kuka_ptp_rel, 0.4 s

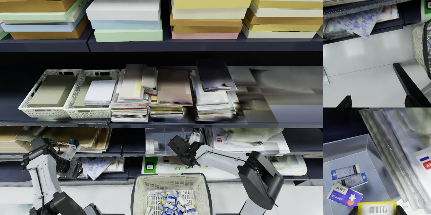R joints 47 102 63 -37 51 57, 334 -148 94, 67 -42 -61, -39 -90 19, 42. L joints 40 73 58 -68 10 49, 192 430 125, 21 -5 -98, -18 -98 1, 62. Camera -83 35 882, 65 0 -76, 0 -100 0

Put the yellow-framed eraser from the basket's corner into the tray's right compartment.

R: PTP_REL {A1 -7.58, A2 3.83, A3 3.66, A4 0.31, A5 -11.28, A6 -10.61}
R: GRIP(31.7)
L: GRIP(61.4)
